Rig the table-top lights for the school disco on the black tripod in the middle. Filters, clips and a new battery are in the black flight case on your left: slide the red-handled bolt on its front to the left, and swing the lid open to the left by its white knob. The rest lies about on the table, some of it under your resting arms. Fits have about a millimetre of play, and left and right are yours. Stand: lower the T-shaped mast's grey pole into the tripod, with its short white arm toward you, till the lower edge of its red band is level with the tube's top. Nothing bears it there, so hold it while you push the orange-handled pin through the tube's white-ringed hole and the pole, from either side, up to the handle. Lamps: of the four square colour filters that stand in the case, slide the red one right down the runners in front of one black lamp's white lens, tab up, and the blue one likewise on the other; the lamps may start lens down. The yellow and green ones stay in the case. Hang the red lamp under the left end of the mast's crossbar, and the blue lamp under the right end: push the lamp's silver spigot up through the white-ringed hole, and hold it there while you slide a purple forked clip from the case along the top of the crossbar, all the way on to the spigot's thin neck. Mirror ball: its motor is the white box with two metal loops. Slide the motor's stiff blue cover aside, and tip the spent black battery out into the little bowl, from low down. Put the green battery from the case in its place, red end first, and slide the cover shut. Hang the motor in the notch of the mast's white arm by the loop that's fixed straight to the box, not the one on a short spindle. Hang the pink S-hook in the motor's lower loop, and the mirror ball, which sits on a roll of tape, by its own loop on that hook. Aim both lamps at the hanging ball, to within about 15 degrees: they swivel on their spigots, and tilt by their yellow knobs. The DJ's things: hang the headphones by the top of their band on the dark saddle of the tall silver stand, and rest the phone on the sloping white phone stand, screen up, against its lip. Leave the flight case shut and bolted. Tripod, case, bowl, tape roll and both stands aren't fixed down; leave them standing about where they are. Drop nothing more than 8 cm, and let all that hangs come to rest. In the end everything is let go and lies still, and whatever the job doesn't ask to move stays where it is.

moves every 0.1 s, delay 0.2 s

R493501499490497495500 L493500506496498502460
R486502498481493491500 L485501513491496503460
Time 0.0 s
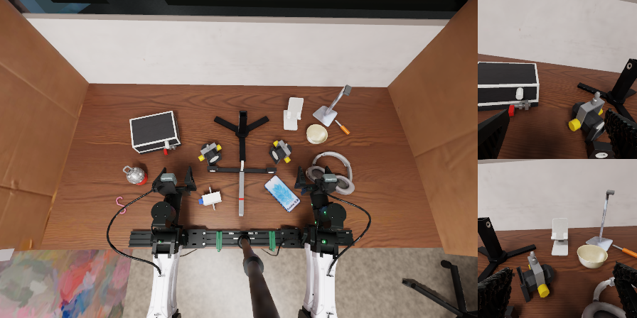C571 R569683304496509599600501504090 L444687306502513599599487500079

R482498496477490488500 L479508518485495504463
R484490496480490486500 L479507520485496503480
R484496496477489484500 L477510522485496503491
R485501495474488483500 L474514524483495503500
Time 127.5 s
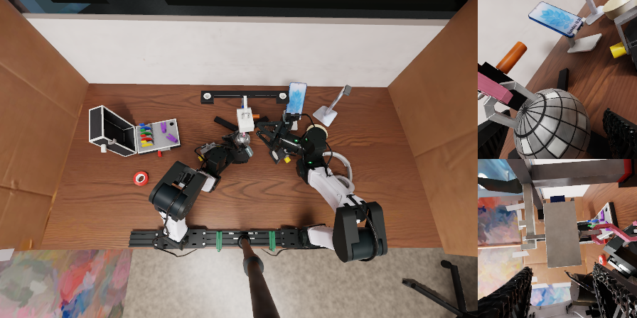C571 R518663335410502544501600498054 L507705342562524575549563439087

R475506472508494493500 L475483467500502500500
R465511456515491487500 L473488472496499498500
R460516446521490483500 L470487479493496495500
R463524448527491478500 L460475501491488490500
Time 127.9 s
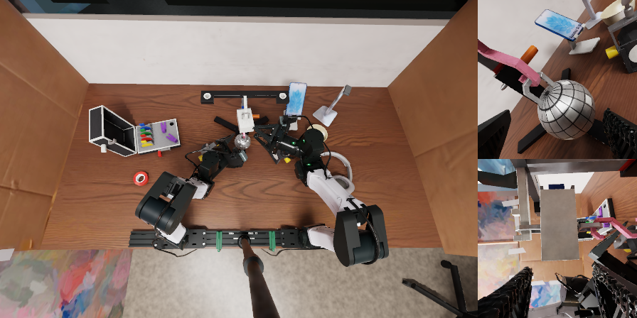C571 R512665328408506539507600501054 L500700335562524575549563439087

R467529453531492474500 L452466518488482487500
R472527469534494472500 L441463531484476485500
R476520483536495471500 L435457538483473484500
R480528497534495466500 L427466537478470485500
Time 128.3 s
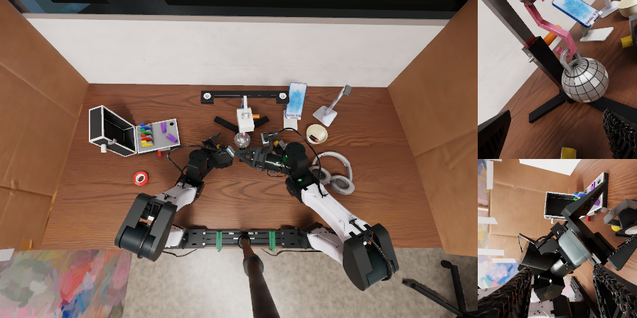C571 R498674309407524529532590528054 L481693341547534581566547442087

R481532507534495462500 L424476534475469487500
R483534518535493458500 L421479527474469488500
R487539523533491454500 L419480523475469490500
R490535528533488452500 L416487516473468491500
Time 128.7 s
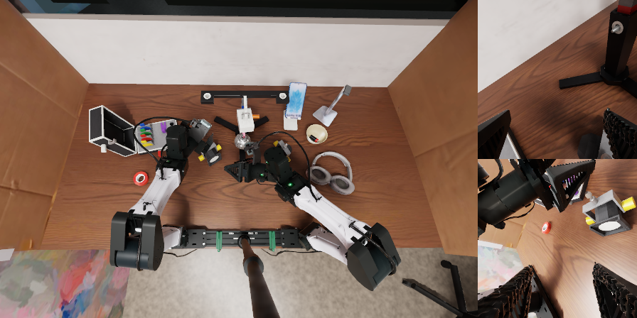C571 R492685306418549529557566549054 L458686350527555579585525454087

R490531531532486451500 L415491511472468492500
R490528531531483450500 L415494503472468493500
R490527530530481450500 L414497498473468494500
R487523527529478450500 L420501493475470496500
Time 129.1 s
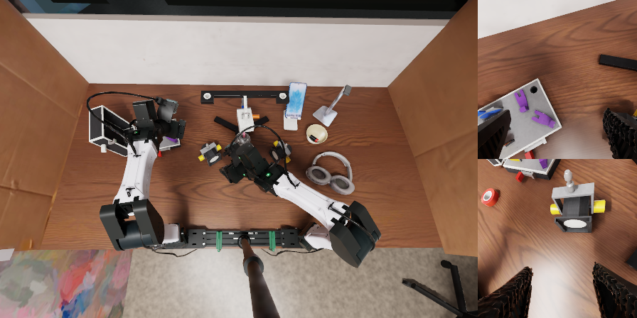C571 R487700313451580535568510572054 L426683353506583556599503484087

R484520525528475449500 L426506491477471498500
R477516519529472449500 L439512490481475499500
R473512515529470449500 L447515491484478501500
R466508505530469449500 L465528493488485501500
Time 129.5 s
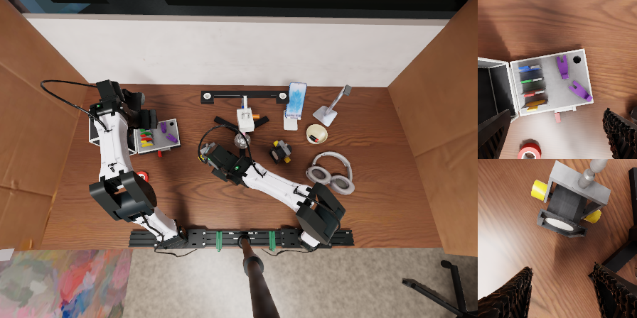C571 R479708317484587546537462585054 L403685350497594533599499512087

R460504500530468450500 L478539496490491501500
R458501494529470457500 L492541497493495500500
R459498491527473463500 L499541495493497499500
R472503499522481472500 L502531492493497499500
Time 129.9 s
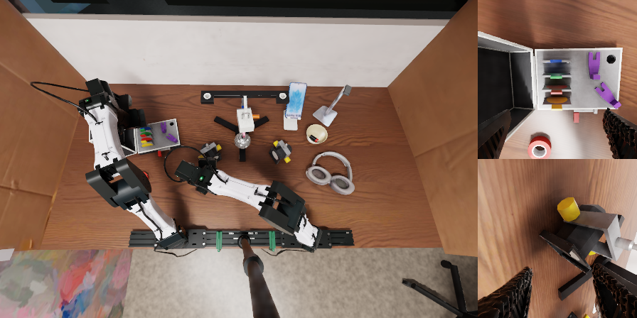C571 R466712315502577563489437577054 L396692352494596528598500520087

R481508507517487480500 L502520492494498499500
R495507521511494488500 L502514492495498500500
R503502530508499493500 L501512493496498500500
R506499525505501496500 L502512492495498499500
